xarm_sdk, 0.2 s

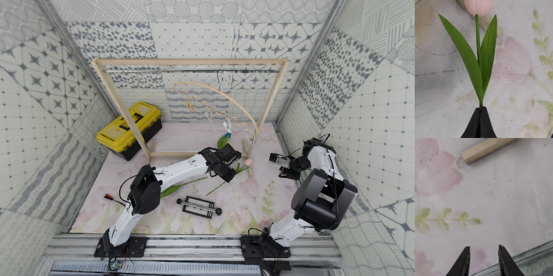R 293 -433 99, 14 24 -96, 90 -43 3, 34. L 283 -180 78, 6 -48 -87, -73 -61 29, 3. Camera -40 -58 794, 63 0 -78, 0 -100 0
right.set_servo_cartesian([292.9, -432.9, 99.4, 178.5, -16.0, 64.9])
right.set_gripper_position(311)
left.set_servo_cartesian([283.0, -179.9, 78.3, 161.6, -23.1, -42.7])
left.set_gripper_position(28)

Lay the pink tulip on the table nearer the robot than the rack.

right.set_servo_cartesian([298.3, -444.7, 109.3, 179.3, -17.9, 64.3])
right.set_gripper_position(317)
left.set_servo_cartesian([257.2, -253.7, 77.3, 156.5, -26.9, -28.5])
left.set_gripper_position(0)
